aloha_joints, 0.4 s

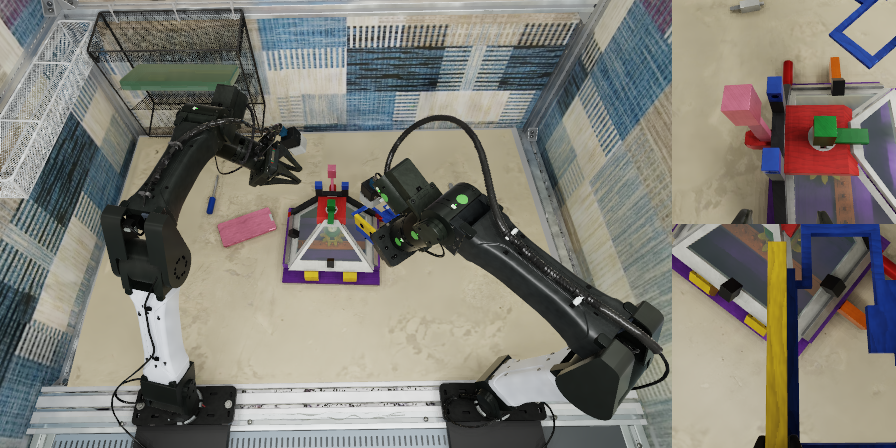R joints 40 81 81 -66 1 6, 249 -97 228, 30 26 -92, 58 -82 -4, 8. L joints -13 121 118 -69 48 74, 426 82 220, 2 -77 -63, -100 3 -8, 27. Camera -102 -11 898, 51 1 -86, -1 -100 -2
[-0.220, 2.118, 2.061, -1.207, 0.844, 1.292, 0.29, 0.704, 1.406, 1.406, -1.143, 0.009, 0.096, 0.09]

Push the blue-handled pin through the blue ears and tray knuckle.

[-0.220, 2.118, 2.061, -1.207, 0.844, 1.292, 0.28, 0.636, 1.503, 1.545, -1.108, -0.289, -0.313, 0.00]
